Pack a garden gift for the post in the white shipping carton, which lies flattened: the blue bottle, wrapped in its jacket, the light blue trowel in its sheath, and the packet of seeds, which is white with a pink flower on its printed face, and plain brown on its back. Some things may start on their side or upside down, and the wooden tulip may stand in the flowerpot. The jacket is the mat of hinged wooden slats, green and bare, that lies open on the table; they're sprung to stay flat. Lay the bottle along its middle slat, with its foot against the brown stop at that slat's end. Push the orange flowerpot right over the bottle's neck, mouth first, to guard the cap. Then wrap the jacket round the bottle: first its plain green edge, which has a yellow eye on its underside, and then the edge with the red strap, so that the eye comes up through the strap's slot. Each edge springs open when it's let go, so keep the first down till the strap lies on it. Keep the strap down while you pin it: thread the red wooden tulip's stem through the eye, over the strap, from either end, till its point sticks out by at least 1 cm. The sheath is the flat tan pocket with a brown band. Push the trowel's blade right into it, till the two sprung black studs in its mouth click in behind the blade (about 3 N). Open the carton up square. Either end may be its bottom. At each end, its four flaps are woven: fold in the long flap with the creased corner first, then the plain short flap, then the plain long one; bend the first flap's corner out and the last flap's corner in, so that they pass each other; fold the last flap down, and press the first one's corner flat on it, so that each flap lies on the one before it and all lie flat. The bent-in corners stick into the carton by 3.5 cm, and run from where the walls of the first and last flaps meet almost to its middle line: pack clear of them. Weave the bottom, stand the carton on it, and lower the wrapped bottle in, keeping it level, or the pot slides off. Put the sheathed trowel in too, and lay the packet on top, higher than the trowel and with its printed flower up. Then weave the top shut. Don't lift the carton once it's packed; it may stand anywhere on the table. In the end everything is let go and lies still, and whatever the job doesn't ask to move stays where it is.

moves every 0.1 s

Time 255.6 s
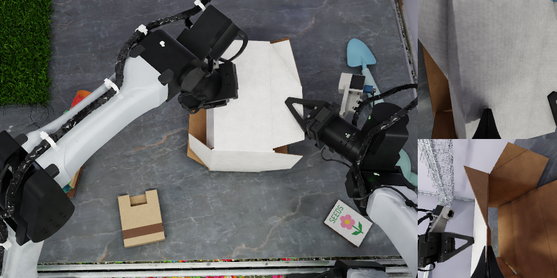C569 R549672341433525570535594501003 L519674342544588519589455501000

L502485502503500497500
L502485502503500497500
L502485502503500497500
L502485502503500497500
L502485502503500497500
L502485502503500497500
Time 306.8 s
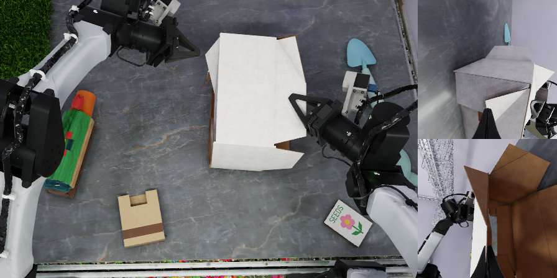C569 R551672343436525573536593500003 L506685374588547504547412496000

R494502494499495501498 L501504500
R494502494499495501498
R493502494499495501498 L509501502501499500500
R493502494499495501498 L518503504502499500500
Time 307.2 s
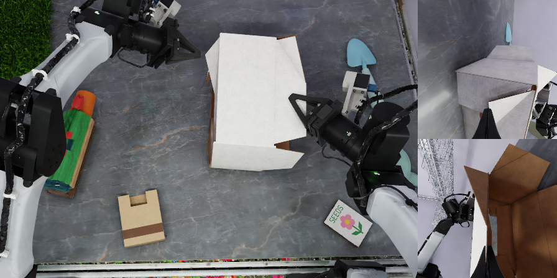C569 R551672343436525573536593500003 L507686374588547503547412497000

R494502494499495501498 L522504504
R493502494499495501498 L522504505503499501500
R493501494499495501498 L519504506503498501500
R493501494499494500498 L520504506503498500500
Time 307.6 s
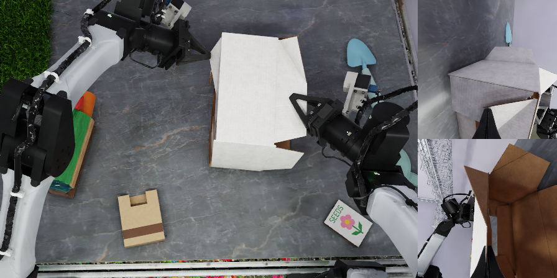C569 R551672343437525574536593499003 L512687374588548503548412497000

R492501494500494500498 L522503504503499500500
R492501493500494500498 L522502503504499500500
R492500493500493500498 L517500503504499500500
R491500493500493500498 L515499502503499500500
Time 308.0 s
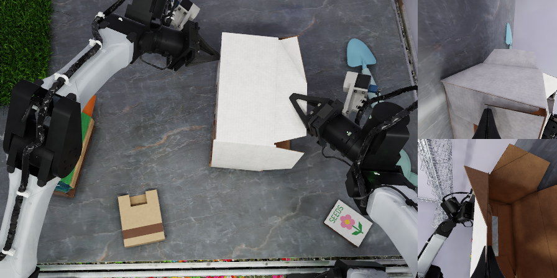C569 R551672343437525574536593499003 L516688374588548504548412497000

R492500493500493500498 L514499502503500499500
R492500493500493500498 L516499502504500499500
R492501493500493500498 L513496499503501499500
R491500493500493500498 L509494496503502499500
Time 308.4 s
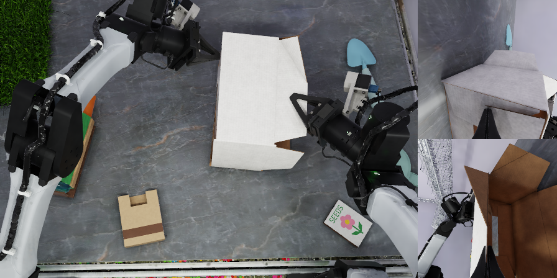C569 R552672343438525574536593499003 L517689375588548505548412499000

R491500493500493500498 L509494496503502499500
R491501493500493500498 L509494495503502499500
R491501493500493500498 L509494495503502499500
R491501493500493500498 L509494496503502499500
R491501493500493500498 L509494496503502499500
R491500493500493500498 L509494495503502499500
R491500493500493500498 L509494495503502499500
R491501493500493500498 L509494496503502499500
R491501493500493500498 L509494495503502499500
R491501493500493500498 L509494496503502499500
R491500493500493500498 L509494495503502499500
R491500493500493500498 L509494495503502499500
R491501493500493500498 L509494495503502499500
R491501493500493500498 L494492494502503498500
R491500493500493500498 L479490493501503498500
R491500493500493500498 L478490493501503498500
R491501493500493500498 L477487505505499504514
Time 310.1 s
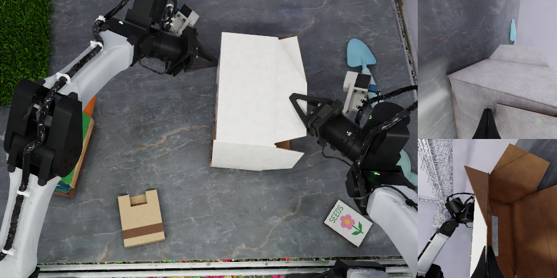C569 R551672343437525574536593499003 L515692372587549501549413501001

R492501493499494501498 L477479521510495510511
R495495496500496501498 L480462520515493514523
R499489499500499500498 L482452515518493516513
R500485500500500500498 L482462504513494516508
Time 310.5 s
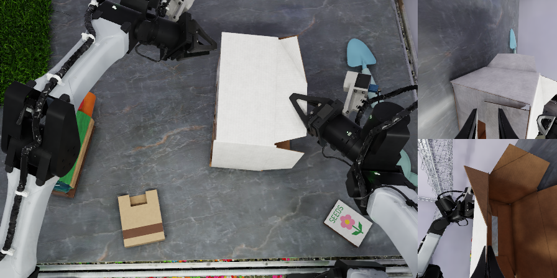C569 R552672343438526574537593499003 L512685377582556510557418494025

R502482501500502501498 L472471494511494520515
R503479503501502502498 L465475487510494523515
R499482501501500503498 L456477480510495525523
R495487500501497503498 L450480477510495526516
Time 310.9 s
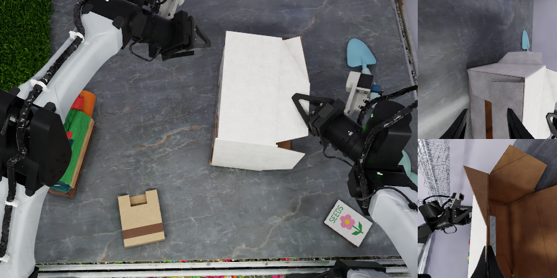C569 R553672343440528575539592497003 L505679373569570517572431491051

R494488500501497504498 L456485481509496522508
R495487500501497504498 L454489482508496520515
R495487500501497504498 L452492482508497519515
R495487500501497504498 L447493478507496520508
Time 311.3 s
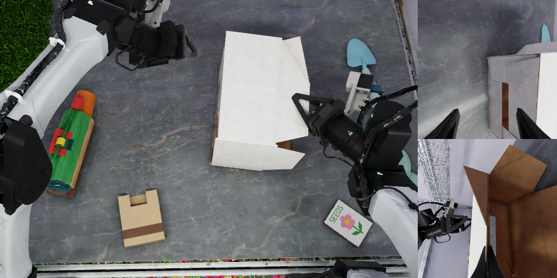C569 R553672343440528575539592497003 L495678366556580522583445489069

R495487500501497504498 L457489485507497516500
R495487500501497504498 L457487484507498515514
R495488500501497504498 L455490481507498516514
R496488500501498503498 L449495473505498519508
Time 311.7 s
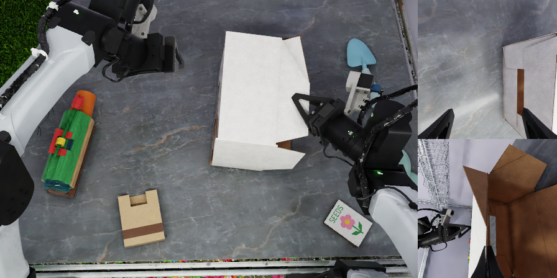C569 R553672343440529575539592496003 L486677359545586524589457487083

R496488500502498503498 L457493480505498515500
R496488500502498503498 L459492479505499515508
R496488500502498503498 L457496476505500516508
R496488500502498503498 L453499468504500518500
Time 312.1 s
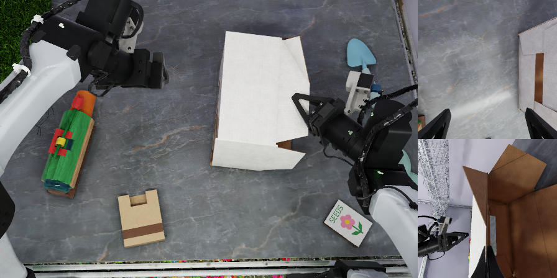C569 R552672343440529575539592496002 L478678351534590526594469485091

R496488500502498503498 L452499465504501519500
R496488500502498503498 L453498465504501520500
R496488500502498503498 L454500465503501520500
R496488500502498503498 L452503467502501519500
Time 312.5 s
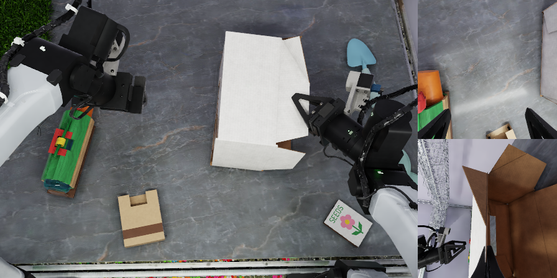C569 R552672343440529574539592496002 L467678341521594527597483483091

R496488500502498503498 L451505467501500519500
R496488500503498503498 L450505467501500518500
R496489500503498503498 L458502475502499515500
R493477499504499499498 L458500474502500509500
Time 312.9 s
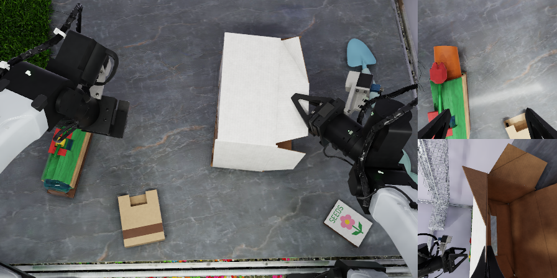C569 R552672343439529574539592495002 L458681332510596526598495481091

R490465497505499494498 L456499473503500504500
R489460496506499492498 L458500473502500502500
R490463495505500488498 L460501475504500501500
R489475493502502485498 L462506477504501501500
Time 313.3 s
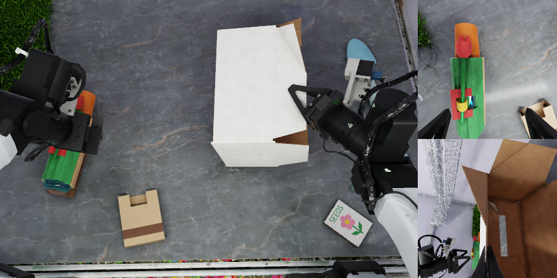C569 R548661341439529573544590501002 L448681325508596528598497482091

R489484491500502485498 L463510477504501502500
R487485489500502481498 L474506485502501503500
R487483489501503479498 L486501494501502504500
R483487490500503475498 L492500499501501503500
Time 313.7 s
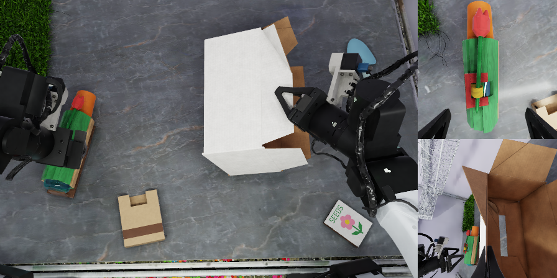C569 R539655337443542570561579502002 L440683319508596528598498482091

R483493492498503473498 L492500499
R485496493498504472498 L492500499
R486498493499505472498 L492500499
R487499492500506472498 L492500499
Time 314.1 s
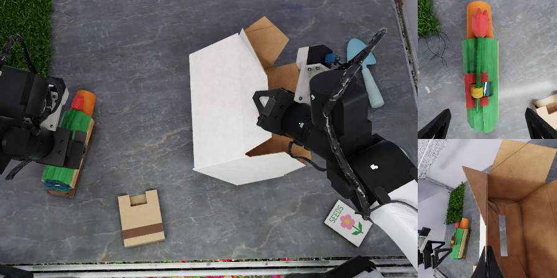C569 R529652332452557567579561504002 L440683319508596528598498481091

R488499492502506472498 L492500499
R488499494502507473498 L492500499
R488500494503508474498 L494500499
R488502494503508474498 L496500498
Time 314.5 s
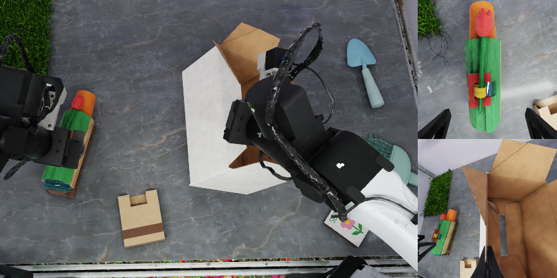C569 R519652327467567566592539507003 L439683319507596529598498482091

R488502494504507474498 L497500498
R488505494504507474498 L498500498
R488508494505507474498 L498500498
R488511493505507474498 L498500498
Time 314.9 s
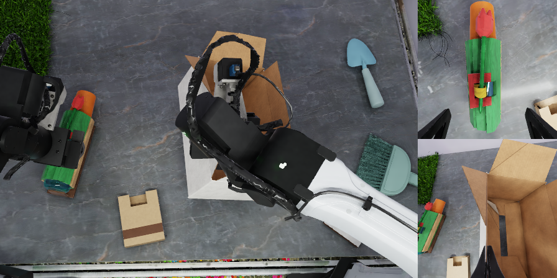C569 R510654323481573566598517509003 L439683319507596529598499481091

R489513493506507473498 L498500498
R489514493506506473498 L498500498
R490514493506505474498 L498500498
R499508497506506481498 L499500498
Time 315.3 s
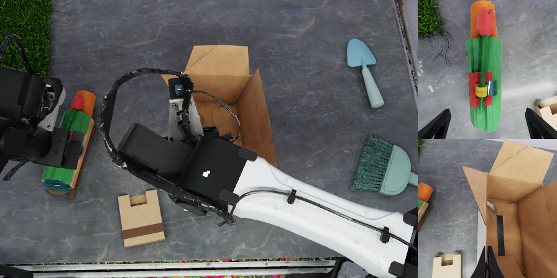C569 R500661318500575566599490511003 L439683319506596529598499482091

R502508498507505482498
R503507498507505483498
R499508498507504483498
R500507499506503486498
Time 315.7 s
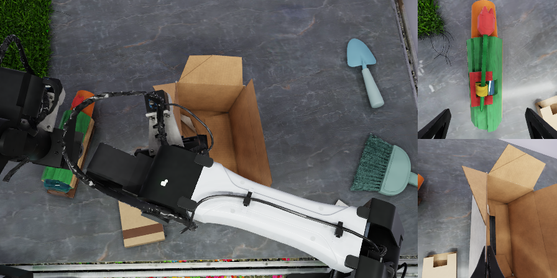C569 R497664316509573567597478511003 L439683319506595529598499482091

R504506501506504488498
R506503503507504490498
R505502504507503491498
R504504503506502491498
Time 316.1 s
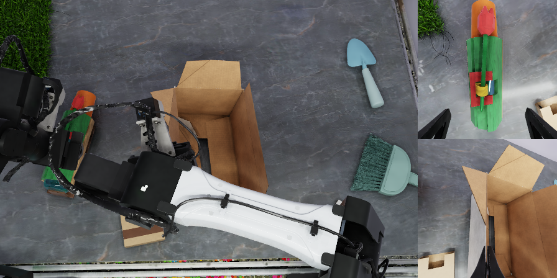C569 R496668314515572567595471510003 L438683319506595529598499482091

R504504503506502491498
R503503503506502492498
R503502503506502493498
R506501504505502495498
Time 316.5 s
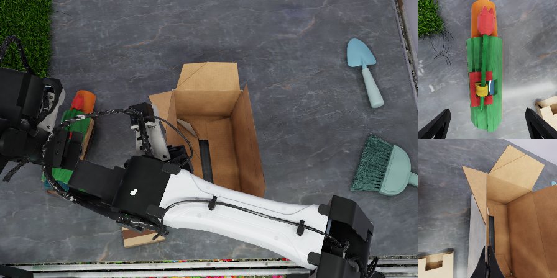C569 R495670314518571568594466511003 L438683319506595529598499482091

R508499505504503497498
R508499505504503497498
R508499505504503497498
R508499505504503497498
R508499505504503497498
R508499505504503497498
R508499505504502497498
R508499505504502497498
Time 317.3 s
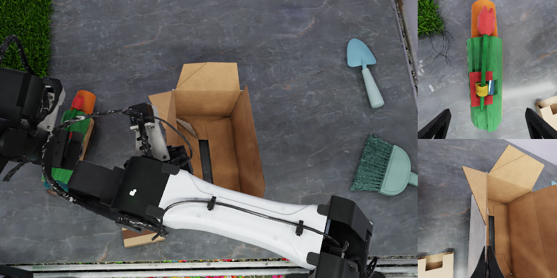C569 R495670314518571568594467510003 L438683319506595529598499482091

R507499504503502497498
R507499504503502497498
R507499504503502497498
R507499503503502497498
R506499503503502497498
R506499503503501497498
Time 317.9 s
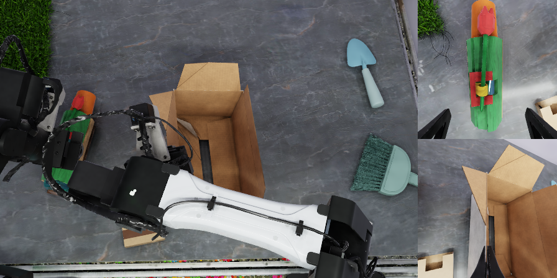C569 R495670314518571568594467510003 L438683319506595529598499482091

R506499503503501497498
R505499503503501497498
R506499504503501497498
R506499503503501497498
R505499503503501497498
R506499503503501497498
R506499503503501496498
R506503503503501496498
R505506504503501496498
R505508504503500497498
R504510503503500497498
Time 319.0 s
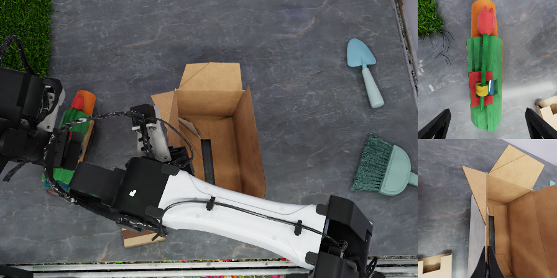C569 R496671314519570569593466509003 L438683319506596529598499482091

R503511503502500498498
R502510502
R502508502
R502505502
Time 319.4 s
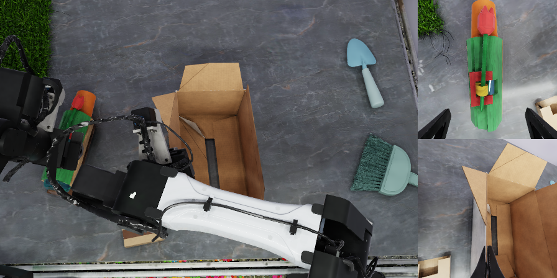C569 R496673314520569569593465508003 L438683319506596529598499482091

R502503502
R503503501
R503503501
R503503501
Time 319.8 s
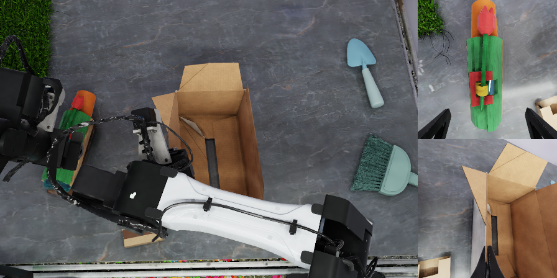C569 R495673314519569569593465508003 L438683319506596529598499482091

R503502501
R503502501
R503501501
R503501501
R503501501
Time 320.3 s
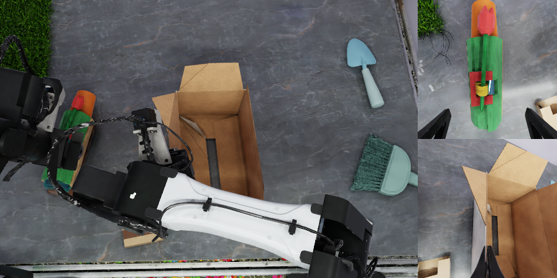C569 R496674314520569570593465508003 L438683319506596529598499482091

R502501501
R502500501
R502500501
R502500501
R502500501
R502500501
R502500501
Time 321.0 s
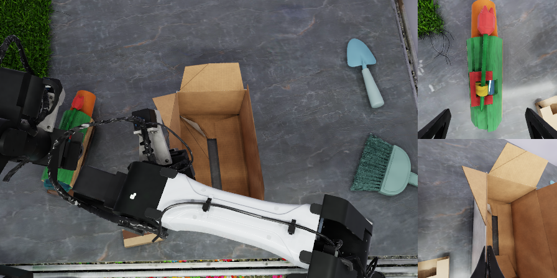C569 R496674314520569570593465508003 L438683319506596529598499482091

R501499501
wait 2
R501499501501500499530
R501499501501500499530
R501499501501500499520
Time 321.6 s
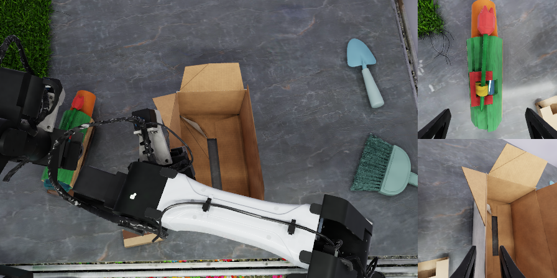C569 R496674314520569570593464508031 L438683319506596529598499482091

hold
hold
hold
R495485498
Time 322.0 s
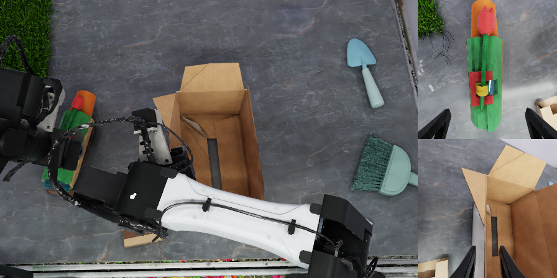C569 R496674315521568570593464508031 L438683319506596529598499482091

R489471496499500498500
R493456500499500498500
R503452504498501496500
R528459507497501496509
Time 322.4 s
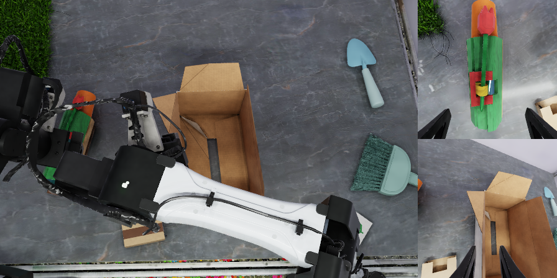C569 R493661316518568571594467507031 L438683319506596529598499482091

R544464511497500498509
R553477515497500499509
R551478515
R539483514499498504500
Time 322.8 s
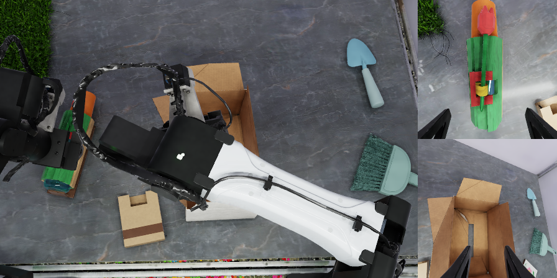C569 R509652321524568569592462505043 L438683319506596529598499482091

R531493515499497504500
R528499516498496504500
R527501517497496505500
R527498517496496507506
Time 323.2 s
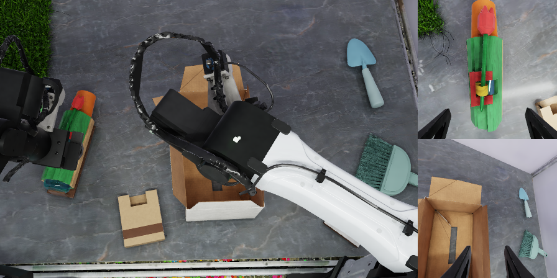C569 R524651326526568568591460505043 L438683319506596529598499482091

R527498518496496509506
R525500517495496509500
R525502517494495509500
R523503518493495509500
